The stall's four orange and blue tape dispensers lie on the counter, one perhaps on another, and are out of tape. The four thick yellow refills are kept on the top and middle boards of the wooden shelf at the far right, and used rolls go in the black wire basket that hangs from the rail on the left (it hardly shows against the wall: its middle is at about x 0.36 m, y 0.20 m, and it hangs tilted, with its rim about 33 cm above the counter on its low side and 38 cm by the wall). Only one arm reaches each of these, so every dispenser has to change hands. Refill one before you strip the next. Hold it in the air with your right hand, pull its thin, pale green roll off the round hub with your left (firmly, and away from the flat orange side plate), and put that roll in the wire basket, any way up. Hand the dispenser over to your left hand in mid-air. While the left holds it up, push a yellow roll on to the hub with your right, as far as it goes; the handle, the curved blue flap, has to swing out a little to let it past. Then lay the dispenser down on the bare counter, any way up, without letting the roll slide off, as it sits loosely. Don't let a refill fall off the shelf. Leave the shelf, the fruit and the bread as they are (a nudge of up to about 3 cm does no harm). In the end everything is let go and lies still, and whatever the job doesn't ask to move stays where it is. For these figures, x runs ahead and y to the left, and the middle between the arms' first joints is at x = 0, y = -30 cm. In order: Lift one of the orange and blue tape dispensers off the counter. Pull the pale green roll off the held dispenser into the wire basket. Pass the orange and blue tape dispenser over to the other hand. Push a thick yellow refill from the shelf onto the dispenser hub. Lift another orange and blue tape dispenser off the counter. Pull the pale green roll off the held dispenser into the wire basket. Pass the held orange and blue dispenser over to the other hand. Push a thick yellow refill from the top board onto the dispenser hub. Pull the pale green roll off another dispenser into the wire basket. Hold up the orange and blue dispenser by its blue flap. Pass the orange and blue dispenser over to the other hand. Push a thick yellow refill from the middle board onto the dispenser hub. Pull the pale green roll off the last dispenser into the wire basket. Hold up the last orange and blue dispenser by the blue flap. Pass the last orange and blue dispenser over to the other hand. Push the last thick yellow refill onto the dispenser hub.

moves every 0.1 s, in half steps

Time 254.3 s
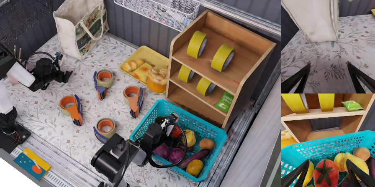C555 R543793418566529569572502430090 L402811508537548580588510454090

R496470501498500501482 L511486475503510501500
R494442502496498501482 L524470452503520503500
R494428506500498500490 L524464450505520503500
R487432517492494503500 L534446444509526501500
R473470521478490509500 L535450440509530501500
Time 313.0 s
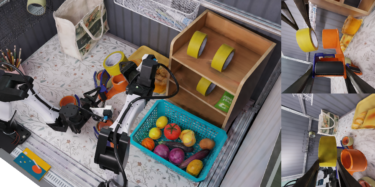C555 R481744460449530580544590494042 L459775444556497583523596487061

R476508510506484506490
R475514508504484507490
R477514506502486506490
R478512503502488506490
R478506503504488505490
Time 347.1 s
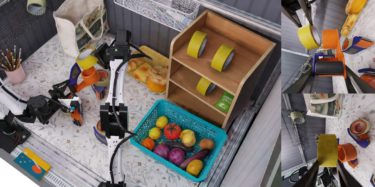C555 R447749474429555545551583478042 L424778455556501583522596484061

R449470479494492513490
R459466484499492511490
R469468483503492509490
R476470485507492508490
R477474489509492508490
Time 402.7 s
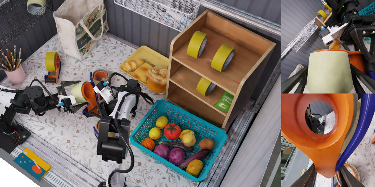C555 R447777422413547513538550578047 L442762434592507539522572435089

hold
hold
hold
L501500497499502498495
L501500497499502498495
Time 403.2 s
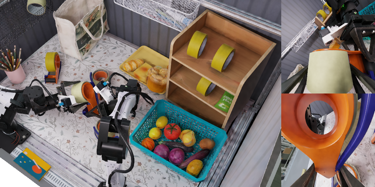C555 R447777422413547513538550578047 L441762434592507539522572435087

L501500497499502498494
L501498497499502498494
L501498497499502498495
L501498497499502498495
L501498497499502498507
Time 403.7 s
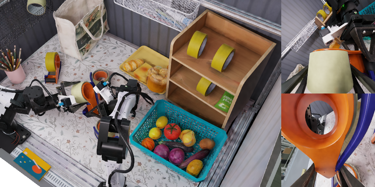C555 R447777422413547513538550578047 L441762434592507539523572435086

hold
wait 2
R503498501 L498500501
R506496500 L494502500
R510494499 L489504504500498500500
R512492498 L484508508
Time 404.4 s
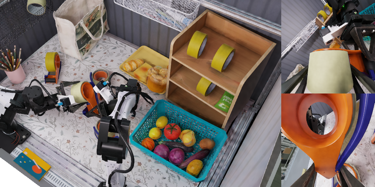C555 R447776422413547512538550578046 L441762434592506539523572434086

R512494498 L487508506
R516496499 L485514507
R523498499 L484520508502498506500
R521500499 L484522508502496506500
R528502501 L480528511503494509500
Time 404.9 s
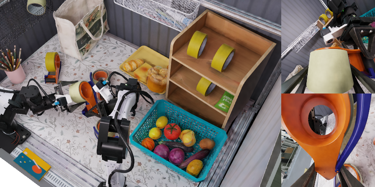C555 R446774421412545511536551578046 L440761433593502537525570433086

R532504502 L477534514502492512500
R535504503 L476534516502492514500
R535506503503504495490 L480536517503492516500
R535512505504504492490 L483540518504490518500
R525516500499502492490 L490532516505490515500
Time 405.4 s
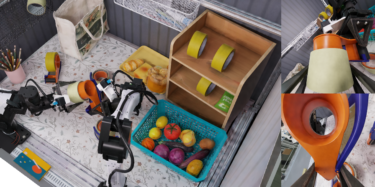C555 R450772423412544515538549579046 L437763434593504538524570433086

R508516493496498493490 L496518506503494509500
R504516492494498496490 L497512503504496507500
R502514493494498496490 L497510503504498507500
R500510494493498498490 L499508503504498505500
R500508494 L499504503
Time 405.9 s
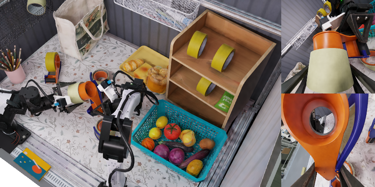C555 R451774422413547514539549578046 L436765435592507539523572434086

R500504494
R500500494 L499498503
R499500496 L499496503
R499500496 L499496503
L499496503
